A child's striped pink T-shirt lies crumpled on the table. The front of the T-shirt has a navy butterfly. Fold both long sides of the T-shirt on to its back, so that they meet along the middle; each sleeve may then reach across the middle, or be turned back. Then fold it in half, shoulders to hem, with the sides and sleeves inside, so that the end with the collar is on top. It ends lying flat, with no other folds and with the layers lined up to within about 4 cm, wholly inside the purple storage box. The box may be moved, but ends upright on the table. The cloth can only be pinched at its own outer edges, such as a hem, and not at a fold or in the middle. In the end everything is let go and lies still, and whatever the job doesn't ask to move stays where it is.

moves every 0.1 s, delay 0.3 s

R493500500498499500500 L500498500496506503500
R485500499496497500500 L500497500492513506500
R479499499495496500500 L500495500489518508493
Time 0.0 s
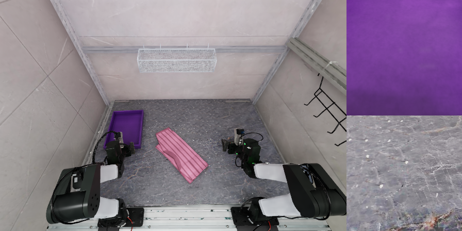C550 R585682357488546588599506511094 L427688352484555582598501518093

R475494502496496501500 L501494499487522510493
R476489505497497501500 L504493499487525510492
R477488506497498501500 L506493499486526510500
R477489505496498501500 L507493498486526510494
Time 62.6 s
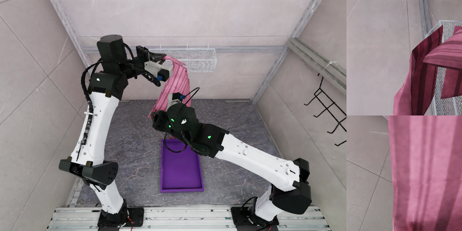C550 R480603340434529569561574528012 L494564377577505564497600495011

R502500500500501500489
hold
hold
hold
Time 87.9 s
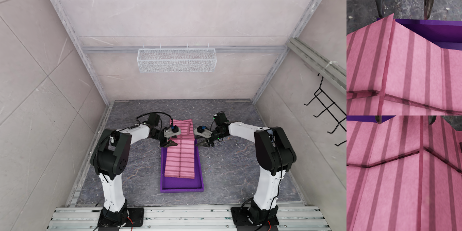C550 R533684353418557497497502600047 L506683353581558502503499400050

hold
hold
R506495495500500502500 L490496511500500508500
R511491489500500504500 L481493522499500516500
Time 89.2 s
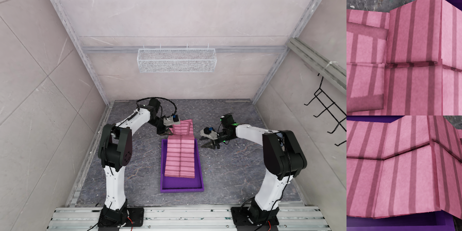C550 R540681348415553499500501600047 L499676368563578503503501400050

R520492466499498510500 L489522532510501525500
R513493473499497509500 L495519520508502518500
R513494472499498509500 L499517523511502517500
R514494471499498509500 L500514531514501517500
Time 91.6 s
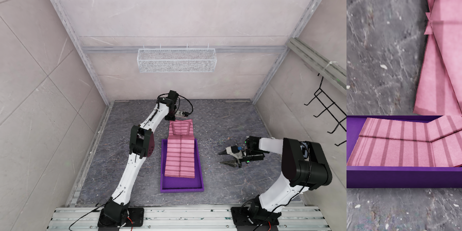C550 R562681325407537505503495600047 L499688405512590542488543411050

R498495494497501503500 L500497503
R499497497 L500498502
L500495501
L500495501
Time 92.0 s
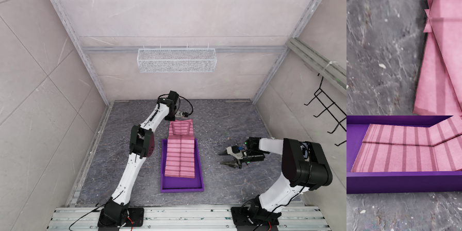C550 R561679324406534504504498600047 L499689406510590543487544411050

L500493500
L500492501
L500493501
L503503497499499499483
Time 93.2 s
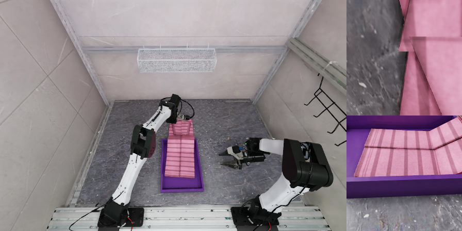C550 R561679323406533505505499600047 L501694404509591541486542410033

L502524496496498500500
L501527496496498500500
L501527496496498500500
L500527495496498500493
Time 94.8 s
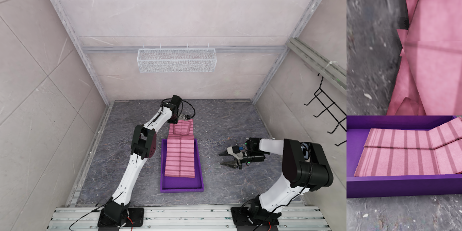C550 R561679323406533505505498600047 L503695405510589544490545411014

L496520489493501503490
L495521488493501503490
L495521486492501503490
L494521486492501503490
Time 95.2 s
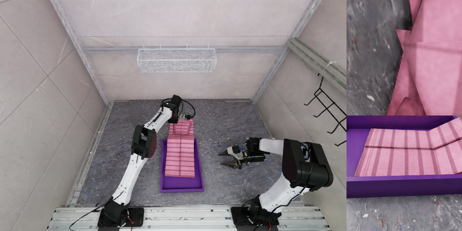C550 R561679323406533505505498600047 L503695406510589545490546412013

L494521485491501504490
L494521484491501504490
L493521484491501504490
L493521483491501504490
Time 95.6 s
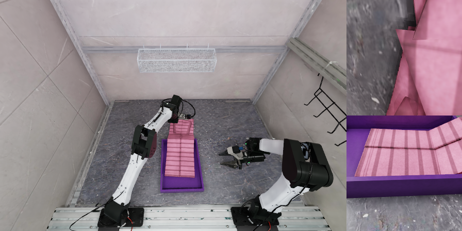C550 R561679323406533505505498600047 L504695407511588546491547412013

L493521483491501504490
L493521483491501504490
L493521482490501504490
L500500500500500500490
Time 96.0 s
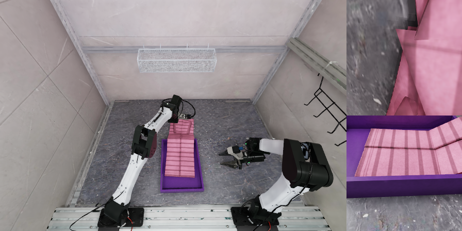C550 R561679323406533505505498600047 L504695408511588547491548413013

hold
hold
L499501498
L499501498
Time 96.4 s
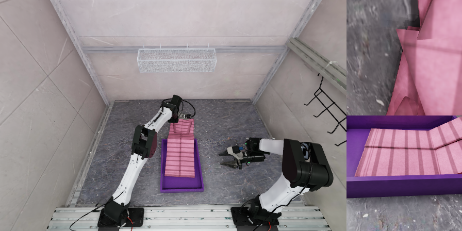C550 R561679323406533505505498600047 L504695408511587548491549413013

L499501497
L499501497
L499501497
L499501497
L498481490498500503490
L496460482498499506490
L496440476500499508490
L497420476504498507490
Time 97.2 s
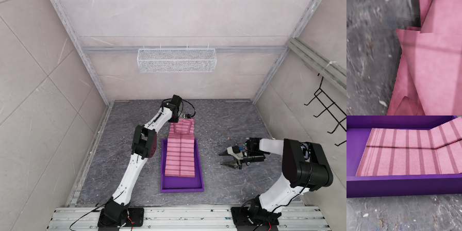C550 R561679323406533505504498600047 L504695408511587548491549413013

L499421486508499504490
L500422499512499499490
L501429510514499496490
L499420503516498497490
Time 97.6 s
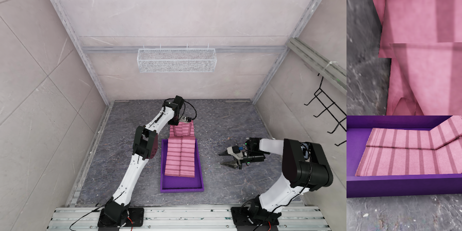C550 R561679323406533505504498600047 L502694398501593538486537408012

L499427504515498498490
L501428506516499497490
L504414502518499496490
L503423502517499496490
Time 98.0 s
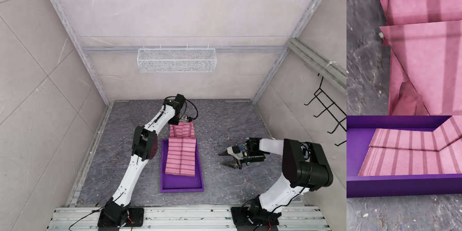C550 R561679323406533505504498600047 L501688395498593537485536408012

L502413490520499497490
L502421495519499496490
L503429502519499495490
L505420501523498494490
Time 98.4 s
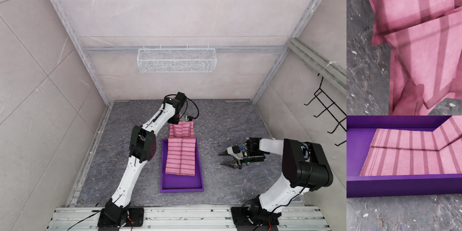C550 R561679323406533505504498600047 L501680392496592539484538409011

L500417486526498495490
L500421487525499495490
L506421501525499492490
L508431519523498490490
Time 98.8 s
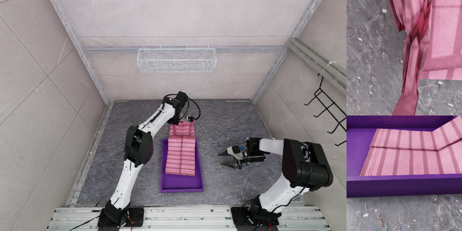C550 R561679323406533505504498600047 L500673385494590543483541410011

L502434504525497492490
L499433488527498494490
L499427474531499494490
L506423489531499491490
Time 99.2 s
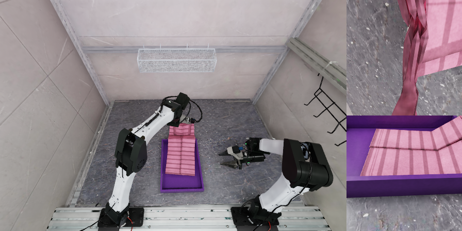C550 R561679323406533505504498600047 L500665380494586550482549415011

L507429506527498489490
L504436508526496489490
L499446492526497491490
L496445477529497491490
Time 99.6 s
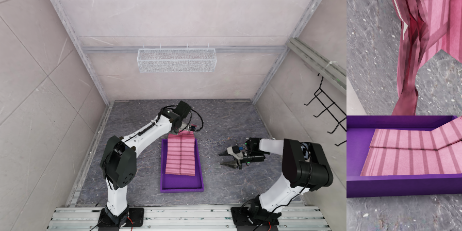C550 R561679323406533505504498600047 L499659368494580559478557421011

L501437471532498490490
L504435474534497488490
L502440476534496487490
L500448477532496487490
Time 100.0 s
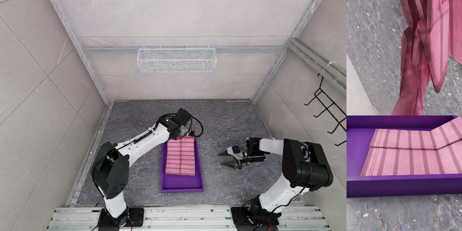C550 R561679323406533505504498600047 L498659361493575566476563426011

L499455476530495487490
L499459476529495486490
L499463476528495485490
L498468476527495484490
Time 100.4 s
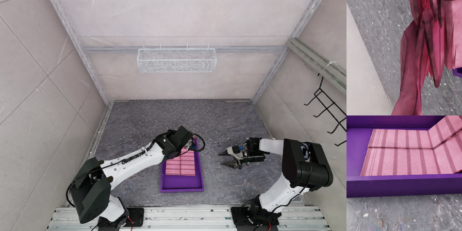C550 R561679323406533505504498600047 L497658346495561579472575441011

L499471476527494483490
L500473475526494483490
L500478476525494482490
L499481477523494482490
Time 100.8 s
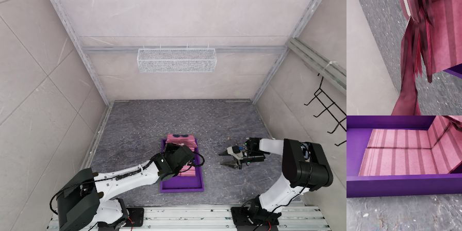C550 R561679323406533505504498600047 L496661336497551586470582451011

L498484478522493481490
L498488480520493481490
L499494481519493481490
L498499483517493483490
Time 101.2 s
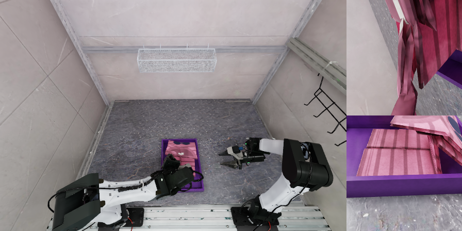C550 R561679323406533505504498600047 L495668325499539592468587463011

L499492489515494483490
L501488492514494482490
L502487494513494482490
L503489493512495483490
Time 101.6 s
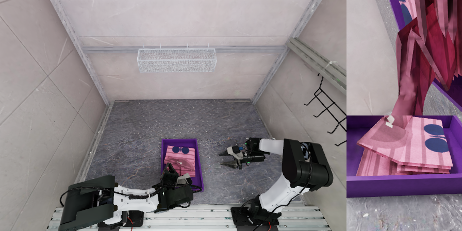C550 R561679323406533505504498600047 L494675317500530596469591472011

L501490494510495485490
L500488495510496486490
L501487496509496487490
L503486497509497488490
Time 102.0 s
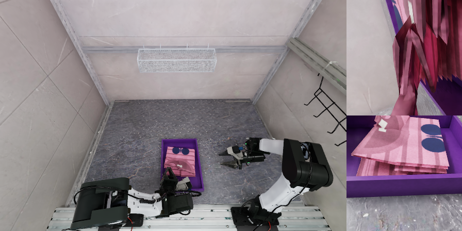C550 R561679323406533505504498600047 L494679313500524597474594476011

L503488497508497489490
L503491497506498491490
L504495496504498492490
L504496498502499492490
